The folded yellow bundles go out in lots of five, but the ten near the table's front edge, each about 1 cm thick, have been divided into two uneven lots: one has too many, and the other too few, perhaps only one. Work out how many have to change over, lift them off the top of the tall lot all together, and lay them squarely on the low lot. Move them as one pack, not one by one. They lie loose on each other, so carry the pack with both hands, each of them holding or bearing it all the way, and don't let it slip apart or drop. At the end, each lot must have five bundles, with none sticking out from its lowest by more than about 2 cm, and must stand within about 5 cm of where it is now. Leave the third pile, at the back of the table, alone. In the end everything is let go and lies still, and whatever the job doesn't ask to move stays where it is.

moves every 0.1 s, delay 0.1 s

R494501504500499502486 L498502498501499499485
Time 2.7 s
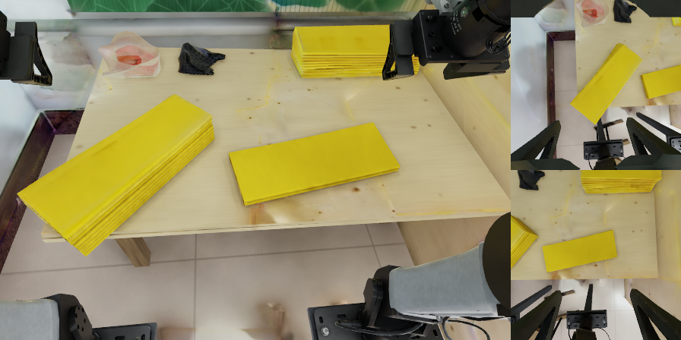C553 R561567347497590544600499509092 L424566333498589546600499508092

R488502507499498503486 L497503496501497497485
R472505517499495508493 L493506491504494494494
R458507526499493512500 L490506487507491491500
R443507535500491517500 L489508482510488487500
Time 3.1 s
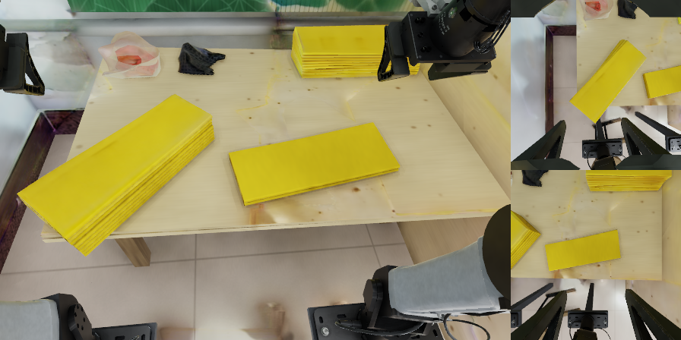C553 R555570351491591541599503515078 L421571330498590545599495514078

R434507539499490520500 L490510482512487484500
R428506541499490523500 L492514482512486482500
R425504542499490525500 L493516484513486481500
R423504540499489525500 L494517486514486481500
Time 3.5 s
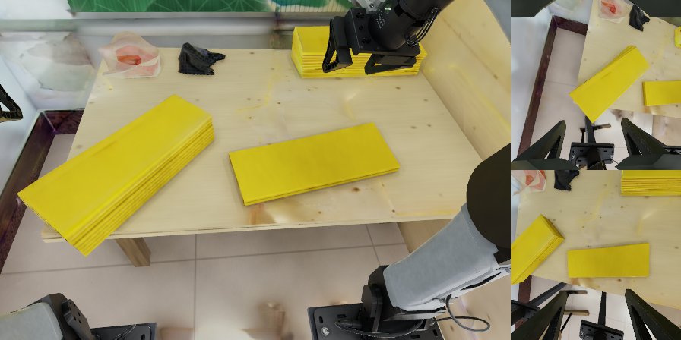C553 R535577364470588536594522527078 L415578322502586552592479533078

R422504539498488526500 L495517488514487481500
R422505538498488526500 L496518491514487481500
R422506537497487526500 L496519493515487482500
R422508535497487526500 L497521495515486482500
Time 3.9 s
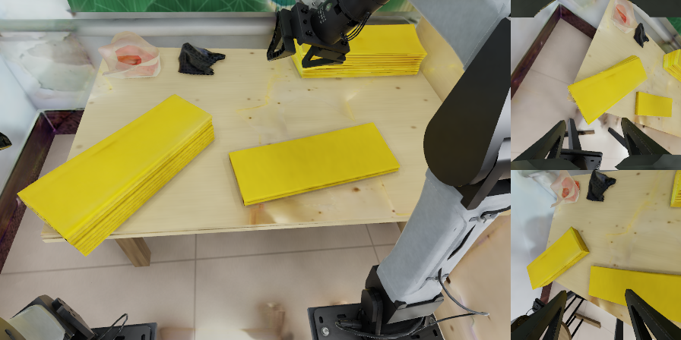C553 R511584378446580528582542538078 L411589316506580560578459547078

R422509534496487526500 L498521496515486483500
R425511530496487525500 L500521499515486483500
R428513528495486524500 L501521500514486483500
R434515523495486523500 L503520503513486484500
